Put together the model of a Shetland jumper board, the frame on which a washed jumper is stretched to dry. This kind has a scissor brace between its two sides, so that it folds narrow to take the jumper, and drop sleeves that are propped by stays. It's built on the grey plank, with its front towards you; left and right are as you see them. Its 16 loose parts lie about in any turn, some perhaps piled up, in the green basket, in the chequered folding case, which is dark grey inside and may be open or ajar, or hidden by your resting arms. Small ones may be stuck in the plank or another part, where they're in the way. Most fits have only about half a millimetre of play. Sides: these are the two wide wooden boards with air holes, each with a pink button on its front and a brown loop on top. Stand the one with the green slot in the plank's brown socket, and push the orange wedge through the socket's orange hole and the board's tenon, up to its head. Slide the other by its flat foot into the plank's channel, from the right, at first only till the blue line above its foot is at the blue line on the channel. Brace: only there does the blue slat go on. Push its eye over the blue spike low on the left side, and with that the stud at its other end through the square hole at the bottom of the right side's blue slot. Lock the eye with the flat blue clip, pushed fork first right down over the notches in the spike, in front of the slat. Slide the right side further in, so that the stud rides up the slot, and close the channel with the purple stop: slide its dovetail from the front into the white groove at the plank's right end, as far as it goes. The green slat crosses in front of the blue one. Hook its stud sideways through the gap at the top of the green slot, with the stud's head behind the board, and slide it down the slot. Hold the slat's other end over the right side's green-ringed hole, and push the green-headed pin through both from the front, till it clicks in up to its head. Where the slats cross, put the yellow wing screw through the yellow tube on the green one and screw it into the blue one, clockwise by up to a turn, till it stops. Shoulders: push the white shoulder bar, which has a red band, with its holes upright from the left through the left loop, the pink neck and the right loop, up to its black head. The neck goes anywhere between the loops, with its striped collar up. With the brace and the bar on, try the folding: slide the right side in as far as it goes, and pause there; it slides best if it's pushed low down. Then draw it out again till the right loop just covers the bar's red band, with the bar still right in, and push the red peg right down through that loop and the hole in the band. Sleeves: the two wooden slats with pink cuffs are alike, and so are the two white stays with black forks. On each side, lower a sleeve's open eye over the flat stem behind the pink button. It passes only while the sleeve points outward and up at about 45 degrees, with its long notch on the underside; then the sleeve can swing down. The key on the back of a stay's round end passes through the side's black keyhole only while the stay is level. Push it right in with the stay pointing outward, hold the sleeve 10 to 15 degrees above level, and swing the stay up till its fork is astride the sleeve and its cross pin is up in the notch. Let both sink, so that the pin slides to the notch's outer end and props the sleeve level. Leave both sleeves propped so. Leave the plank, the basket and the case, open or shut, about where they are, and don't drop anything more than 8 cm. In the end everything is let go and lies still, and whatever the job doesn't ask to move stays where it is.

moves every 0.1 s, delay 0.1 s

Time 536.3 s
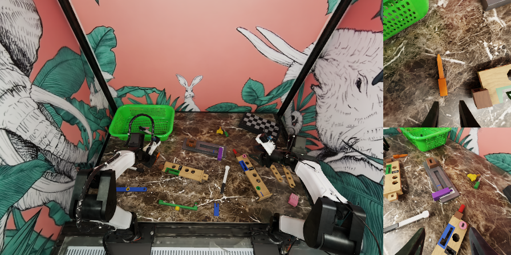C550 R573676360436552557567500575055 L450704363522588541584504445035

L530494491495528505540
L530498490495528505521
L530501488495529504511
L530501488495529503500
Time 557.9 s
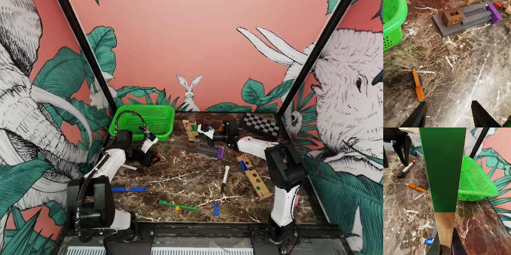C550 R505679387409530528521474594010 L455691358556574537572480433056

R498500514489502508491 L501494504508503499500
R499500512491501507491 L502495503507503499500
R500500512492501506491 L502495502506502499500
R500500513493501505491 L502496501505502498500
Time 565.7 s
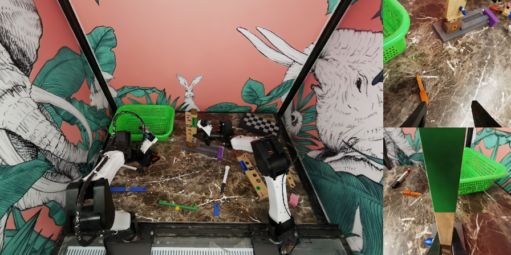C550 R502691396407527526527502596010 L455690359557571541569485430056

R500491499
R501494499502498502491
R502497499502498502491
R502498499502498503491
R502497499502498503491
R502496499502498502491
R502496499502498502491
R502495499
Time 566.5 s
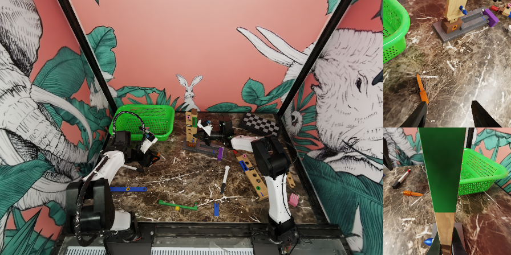C550 R502690396407526525527502596010 L455690359557571541569485430056

R502498500
R502501500502499502491
R502500500502499502491
R502500500502499502491
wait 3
R501502500
R499504500
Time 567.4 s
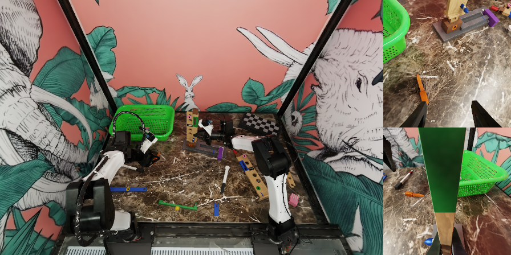C550 R503689396406524524525502597010 L455690359557571541569485430056

R498505500
R498505501
R498505501
R499505501
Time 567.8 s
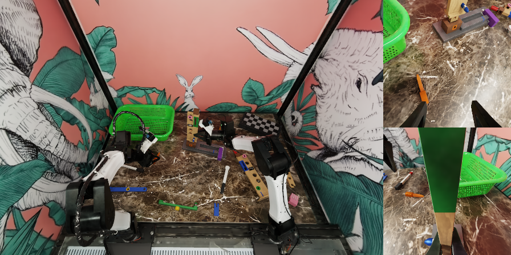C550 R503689396406523524525501597010 L455690359557571541569485430056

R500505502
R500505502
R500505502
R500502501500500499491
R500499500500500500491
R500497499
R500496500
R500493500
R500491500
R500489500
R500487500
R500487500
R500487500
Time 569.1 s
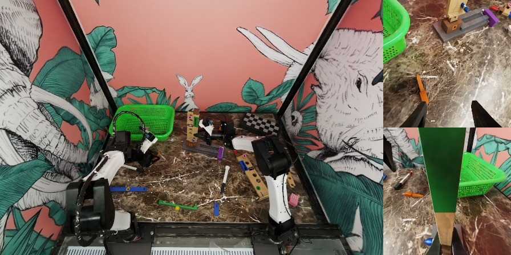C550 R503689396406523524525500597010 L455690359557571541569485430056

R501487500
R501487500
R500487500
R499489500
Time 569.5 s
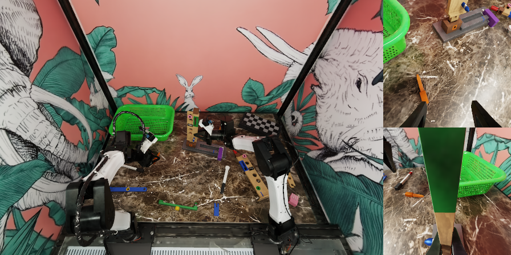C550 R504688395406524524526502597010 L455690359557571541569485430056

R499491501
R499494501
R500496501
R499497501
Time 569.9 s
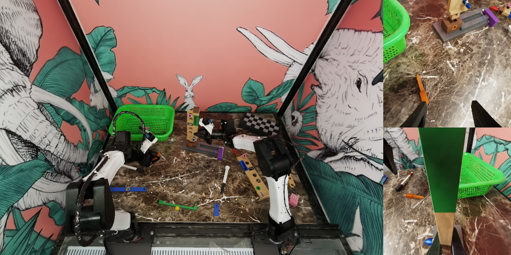C550 R504686395406524525526501597010 L455690359557571541569485430056

R499497500
R499498500
hold
hold
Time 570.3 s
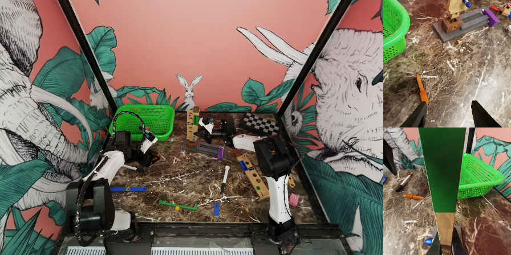C550 R503686396406524525526501597010 L455690359557571541569485430056

R497501499
R495502498500499499491
R495504498
R495505498
R496508497
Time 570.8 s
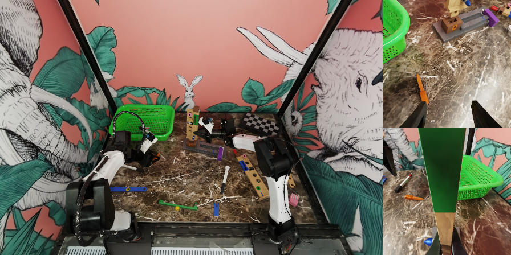C550 R503685396406523525526500597010 L455690359557571541569485430056

R496510497
R496511497
R496512497
R496512497
R496512497
R497512497
R497512497
R497512498
R498511499
R500511500
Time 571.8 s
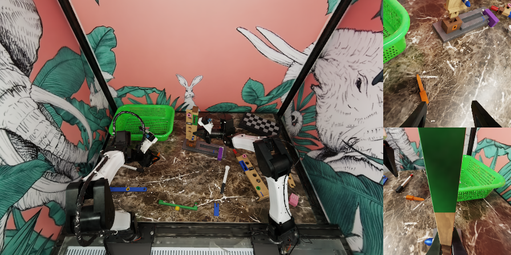C550 R502685395406523524525500597010 L455690359557571541569485430056

R501511501
R501510501
R501509500
R501505500
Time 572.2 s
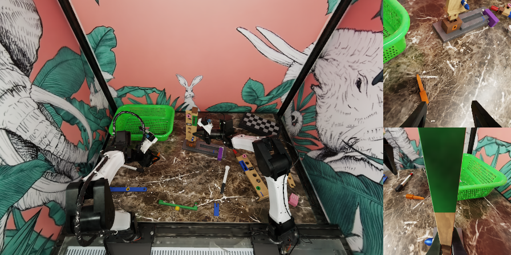C550 R502687395406524524525500597010 L455690359557571541569485430056

R501502500
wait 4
R502501500
R504501500500500499491
R503502500
R503502500
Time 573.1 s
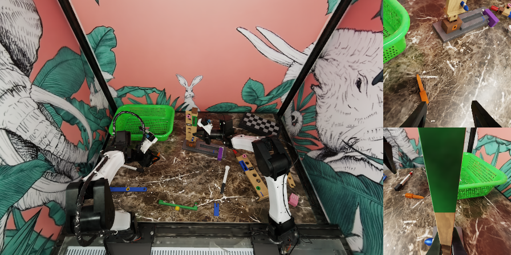C550 R502687395406524524525500597010 L455690359557571541569485430056

R502501500
R503501500
R503501500
hold
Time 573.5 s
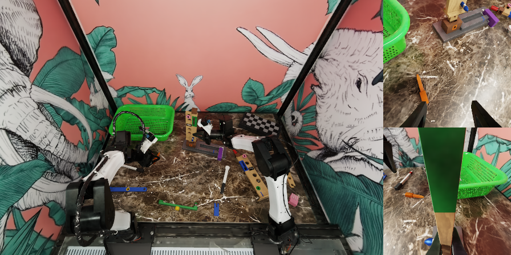C550 R502688395406525524525500597010 L455690359557571541569485430056

hold
hold
hold
hold
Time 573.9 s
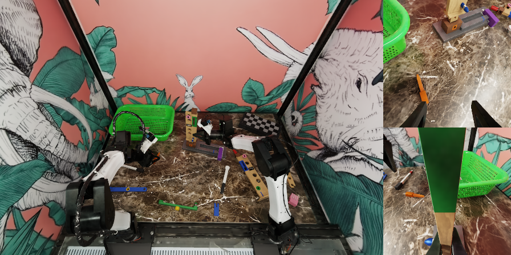C550 R502688395406525524525500597010 L455690359557571541569485430056

hold
R500498500
R500498500
R500498500
R500498500
R501498501
R502498502500501501491
R502498502
R501498501
R500497501
R499497501
R499497501
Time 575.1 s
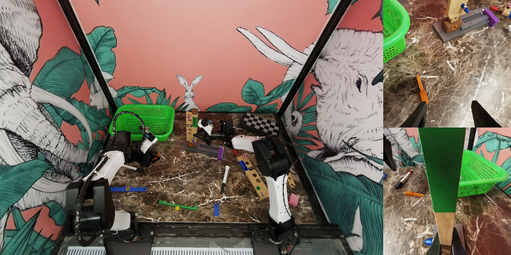C550 R503689395406525524525501597010 L455690359557571541569485430056

R500498501
hold
hold
hold
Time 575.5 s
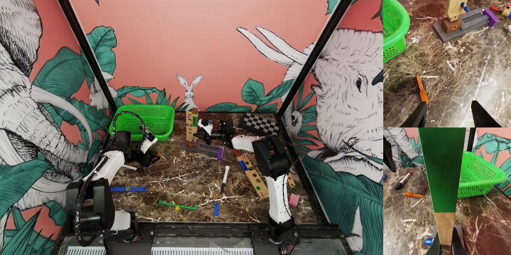C550 R503688395406525524525501597010 L455690359557571541569485430056

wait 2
R500501500
R499502500
R499502500
R499503500
R499504500
R499505500
R499505500
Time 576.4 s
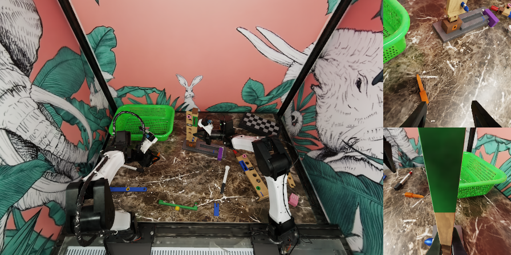C550 R503688395406524525525500597010 L455690359557571541569485430056

R499507500
R499510500
R499510500
R499510500
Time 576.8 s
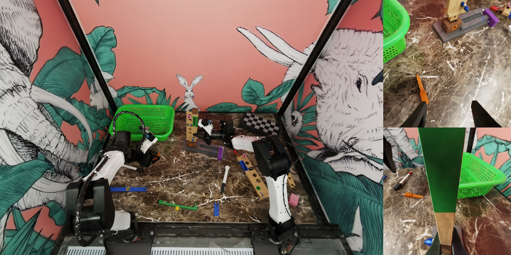C550 R503688395406524525525499597010 L455690359557571541569485430056

R499510500
R499510500
R499511500
R499511500
R499510500
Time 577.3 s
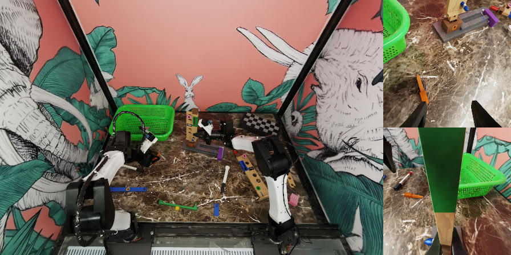C550 R503688396406524525525499597010 L455690359557571541569485430056

R499507500
R499503500
R500502500
R500502500
R500502500
R500502500
R500502500
hold
R500502500
R501502501
R501502501
R500500500
R498498499
R498497499
R499497499
R499497499
R499497499
R499498499
R499500500
R499501499
R499502499
R499503499
R499504499
R499505499
R499506499
R499505499
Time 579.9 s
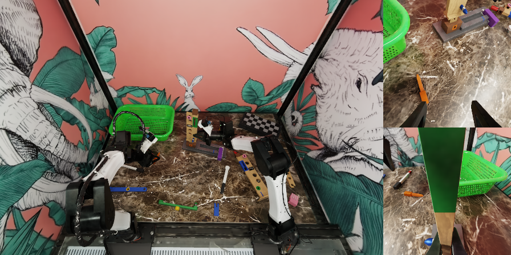C550 R503690396406524525526500597010 L455690359557571541569485430056

R499505499
R499505499
R499505499
R499505499
R499505500
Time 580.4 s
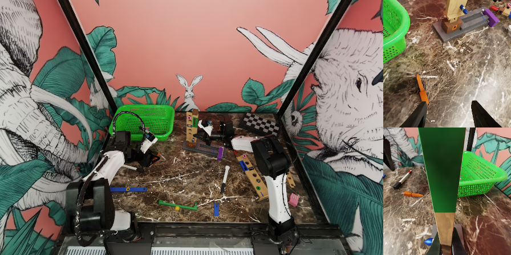C550 R503690396406524525526500597010 L455690359557571541569485430056

R499505500
R499505499
R499505499
R499505500
R499505499
R499505500
R499505500
R500501501
R501498501
R501498502
R500497502
R500497502
R501497502
R501498502499500498491
R501500502
R501501502
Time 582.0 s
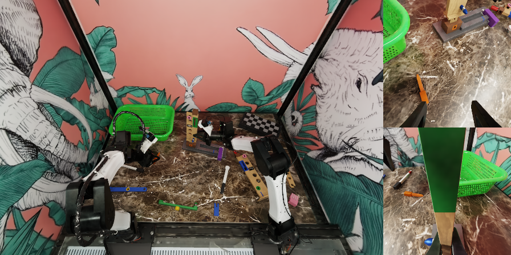C550 R503690396406525525526501597010 L455690359557571541569485430056

R501499502
R502497502
R502496503
R503496503
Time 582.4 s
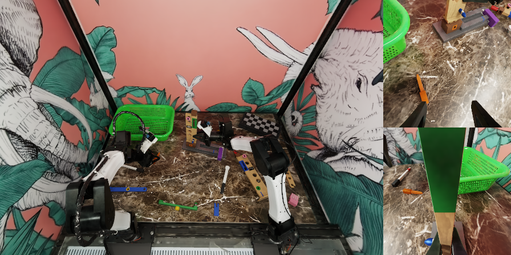C550 R502692396407527525526501597010 L455690359557571541569485430056

R503496502
R502494502
R502493501
R502493502
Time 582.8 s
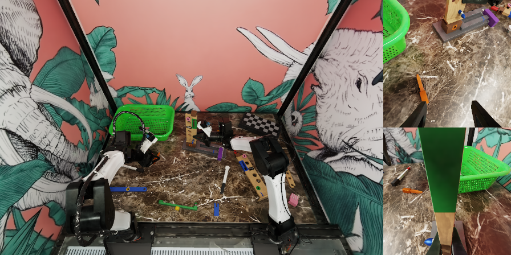C550 R502693396407527525526501597010 L455690359557571541569485430056

R502493502
R501493501
R501493501
R500493501
R501493501
R500494500
R501494500
R501494500
R500494500
R500494500
R501494500
R501497500
R501500500
R501503499501500502491
R501506499
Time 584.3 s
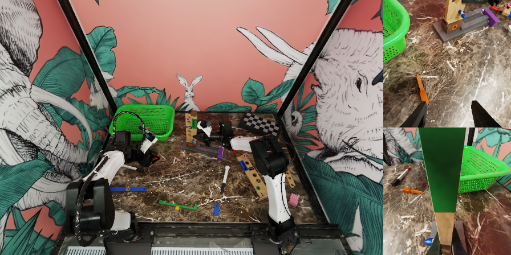C550 R502693396407527525526501597010 L455690359557571541569485430056

R501508499
R501511499
R500513500
R500515500
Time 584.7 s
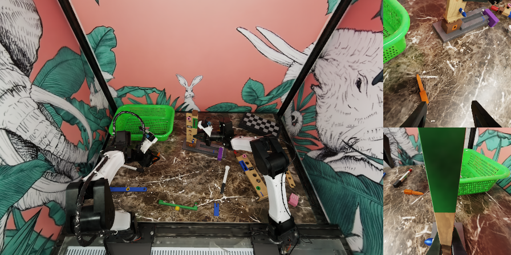C550 R503692396406525524525501597010 L455690359557571541569485430056

R500515500
R500515500
R500515500
R500515500
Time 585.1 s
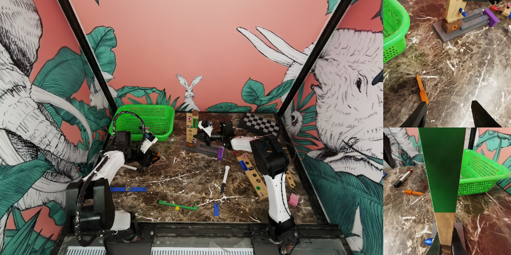C550 R503692396406524523524501597010 L455690359557571541569485430056

R500514500
R499514500
R499513500
R501513501498502498491
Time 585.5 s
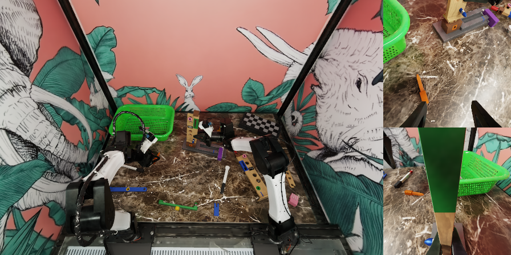C550 R503692395405522523524501597010 L455690359557571541569485430056

R501513502498502497491
R501513502498502497491
R500512502498502497491
R500513502498502497491
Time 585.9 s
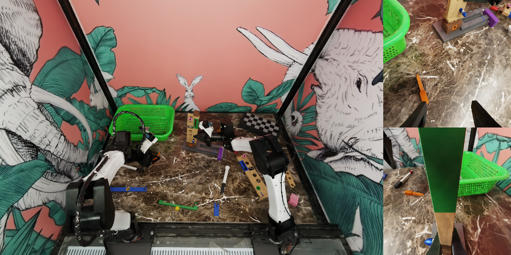C550 R503692395405522523524501597010 L455690359557571541569485430056

R500513502498502497491
R500513502498502497491
R500513502498502497491
R500513502498502497491
R499505500499501497491
R497498499499501498491
R496497499499501497491
R495497499499502496491
R495497499499502496491
R496497499499502496491
R496498499499502496491
R496500499499502496491
R496501499499501496491
R498498500
R500494500
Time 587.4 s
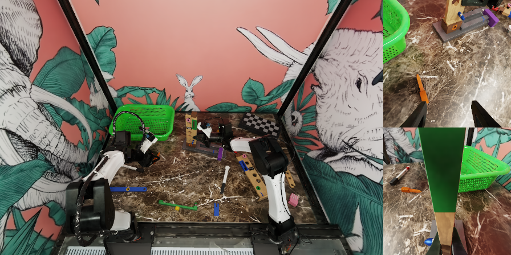C550 R502694396407526526527500596010 L455690359557571541569485430056

R499494499
R500495499
R500496499
R500496499
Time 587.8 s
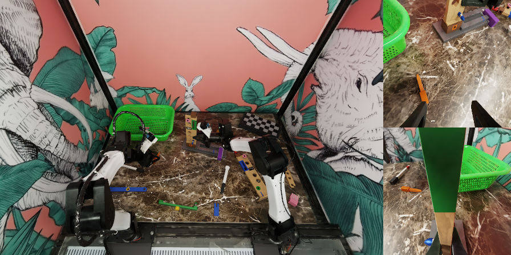C550 R502695395407527526526500596010 L455690359557571541569485430056

R500496499
R500496499
R500496499
R500496499
R500496500
R500496500
R500496500
R500496500
R500496499
R499497499
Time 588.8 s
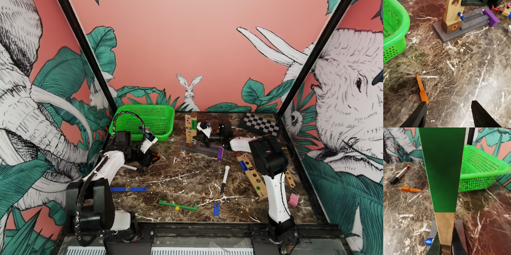C550 R502695396407527525526500596010 L455690359557571541569485430056

R499496499
R499496499
R500499500
R502502500500499502491
R502503501
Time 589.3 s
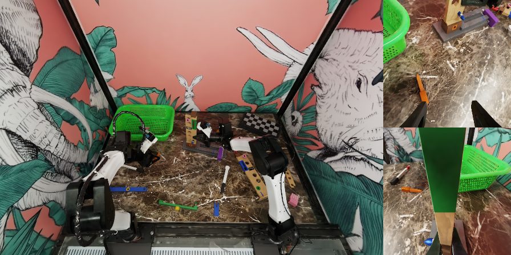C550 R502694396407527525526501596010 L455690359557571541569485430056

R502505500
R501506500
R501506500
R501506500
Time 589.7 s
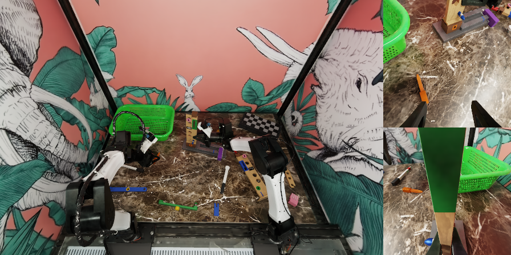C550 R502694396406525524525501597010 L455690359557571541569485430056

R501505500
R501505500
R501505500
R501505500
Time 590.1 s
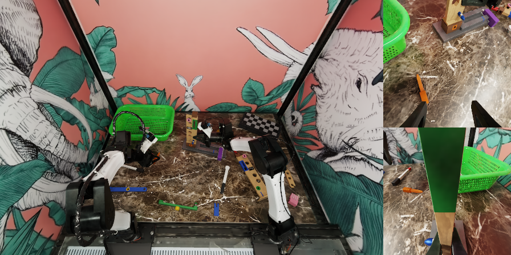C550 R503695396406525524525501597010 L455690359557571541569485430056

R501505500
R501504500
R501504501
R501504501
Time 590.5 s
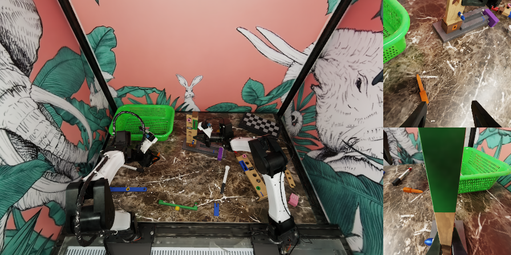C550 R503695396406524524525501597010 L455690359557571541569485430056

R501504501
R501504501
R501504501
R501504501
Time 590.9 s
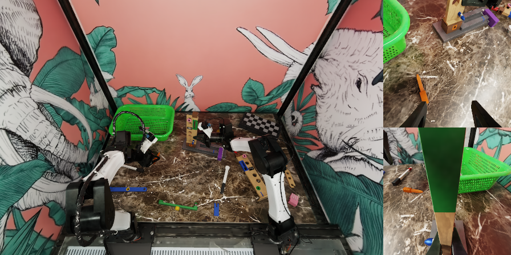C550 R503695396406524524525501597010 L455690359557571541569485430056

R501504501
R501503500
R501503500
R499502499
R497501499500501499491
R498503499
R498504500
R498505500
R498506500
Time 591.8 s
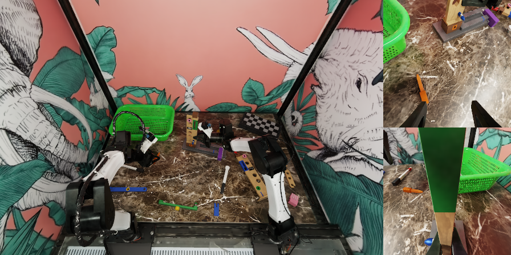C550 R503695396406524524525501597010 L455690359557571541569485430056

R498506500
R498506500
R498506500
R498506500
R498506500
R498506500
R498506500
R498506500
R498505500
R498505500
R498506500
R498505500
R498506500
R499503500
R501500501
R500501500
R498502500
R498503500
R498504499
R498505500
R498505499
R498506499
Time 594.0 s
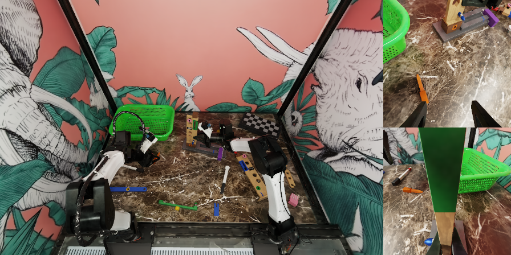C550 R503695396406524524525500597010 L455690359557571541569485430056

R498506499
R498507500
R498508500
R498508500
R498508500
R498508500
R498508500
R498508500
R498508500
R498508500
R498508499
R498508500
R498508500
R498508500
R498507500
R498507500
R499504500
R500500500500500500491
R500500500500500500514
R500501500500500500513
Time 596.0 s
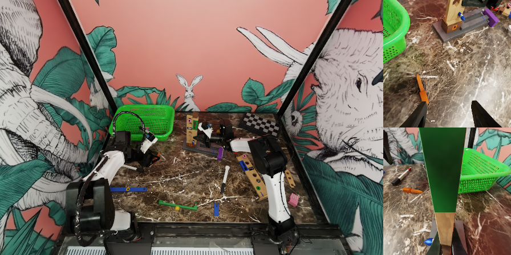C550 R503695396406523524525500597010 L455690359557571541569485430056

R500500500500500500511
R499494496
R498488495501496502500
R498487494501496502500
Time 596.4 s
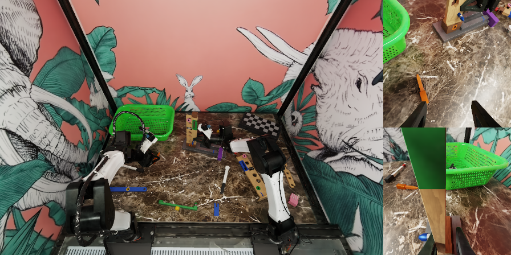C550 R504698397408526528529500596022 L455690359557571541569485430056

R507485493501496502500 L500508502499497503500
R516483492501497502500 L500516505498494506500
R527480491501497502500 L499521506498488509500
R533473492502498502500 L498522507498483512500
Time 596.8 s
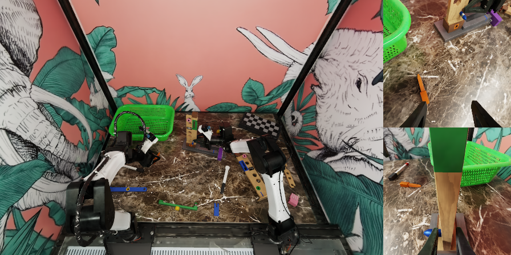C550 R506700394407527525527502596022 L456693359554573542572486432056

R536466495502499503534 L493517508500477512500
R534465494502499503534 L490508511504473513500
R526468493500500502518 L486504515509470511500
R520471494498501501500 L485504517511469510500
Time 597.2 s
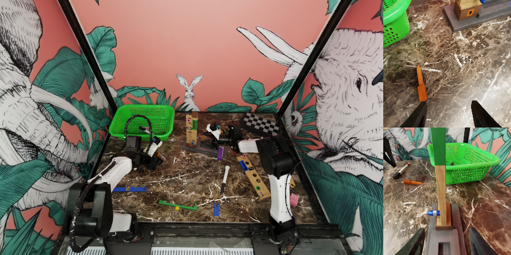C550 R515695394407526527529502596055 L457698359539579547582493443056

R512477495 L483508518514469507500
R507482496 L483509519517469506500
R505486496 L483509518520469504500
R505488497 L483506518522469502500
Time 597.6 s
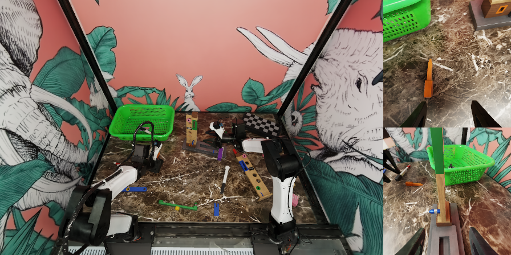C550 R518692393408527528530503595055 L456705359520578560593504464056

R505487497 L484504515524469499500
R504486498 L484504511524469498500
R504486498 L485501507523471496500
R502489499 L485495506522473495500
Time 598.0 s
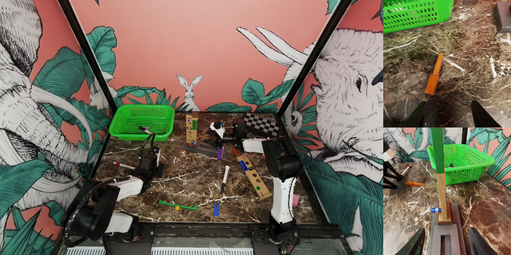C550 R519691393408527528530504595055 L455713359503569573599509487056

R501495499 L486488509519478495500
L487488508518481495500
R500502500 L488490506516483495500
L489495502512485496500
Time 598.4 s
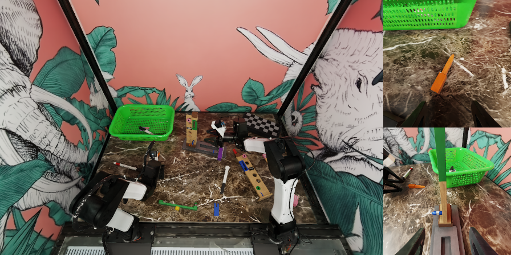C550 R519688392407525527529503596055 L453714359492559581600506505056

L488496503510487497500
L488495507510489497500
L488498507509490498500
L490498505507492499500
